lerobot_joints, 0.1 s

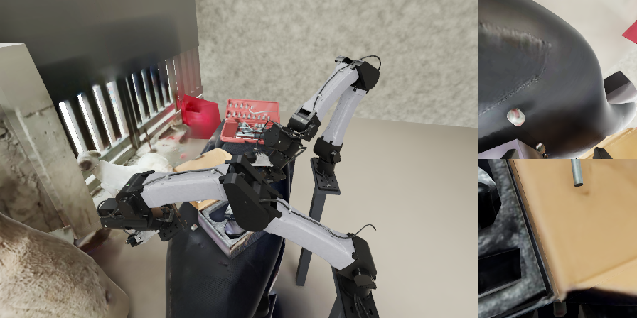R joints 38 70 32 -17 16 5, 254 -79 68, 59 13 -80, 42 -89 16, 31. L joints -2 149 135 -82 45 -36, 472 95 58, -11 -70 -71, 62 -61 50, 55. Camera 235 607 625, 9 -82 -56, -99 -11 0
{"right_j1.pos": 38.1, "right_j2.pos": 70.3, "right_j3.pos": 31.8, "right_j4.pos": -16.6, "right_j5.pos": 16.1, "right_j6.pos": 5.3, "right_grip.pos": 34, "left_j1.pos": -2.1, "left_j2.pos": 149.3, "left_j3.pos": 135.3, "left_j4.pos": -82.3, "left_j5.pos": 45.1, "left_j6.pos": -35.6, "left_grip.pos": 60}

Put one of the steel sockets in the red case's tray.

{"right_j1.pos": 37.0, "right_j2.pos": 72.9, "right_j3.pos": 29.7, "right_j4.pos": -13.4, "right_j5.pos": 15.3, "right_j6.pos": 4.4, "right_grip.pos": 33, "left_j1.pos": -1.3, "left_j2.pos": 148.7, "left_j3.pos": 135.0, "left_j4.pos": -82.3, "left_j5.pos": 45.9, "left_j6.pos": -34.2, "left_grip.pos": 61}
